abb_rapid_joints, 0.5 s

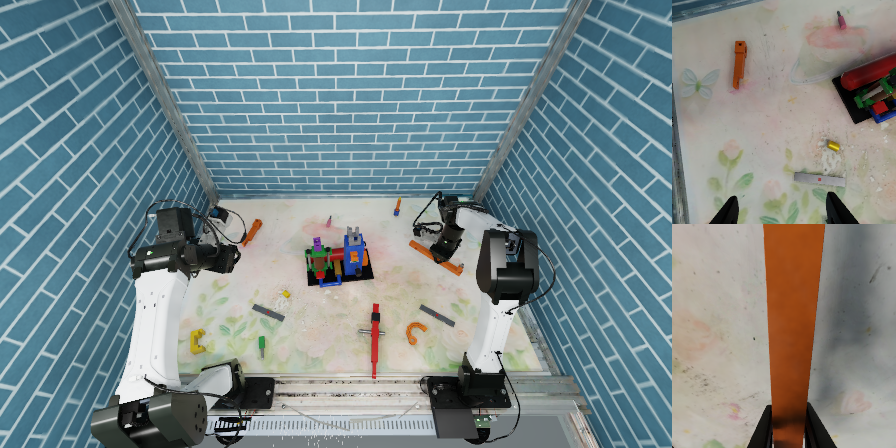R joints -2 118 90 -61 0 -50, 393 -316 54, 0 -1 -100, 75 -66 0, 18. L joints 13 64 70 -62 16 22, 279 321 262, 59 -14 -79, -24 -97 0, 55. Camera -123 35 861, 64 0 -77, 0 -100 -1
T_ROB_R: MoveAbsJ [-1.8,118.3,89.8,-60.6,-0.4,-50.4], vmax, fine, tool0;
T_ROB_R: g_MoveTo 17.8;
T_ROB_L: MoveAbsJ [13.2,63.7,70.4,-61.7,15.9,22.0], vmax, fine, tool0;
T_ROB_L: g_MoveTo 54.9;

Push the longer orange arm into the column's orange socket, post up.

T_ROB_R: MoveAbsJ [6.8,120.3,92.7,-59.7,-0.2,-52.1], vmax, fine, tool0;
T_ROB_R: g_MoveTo 0.0;
T_ROB_L: g_MoveTo 55.6;
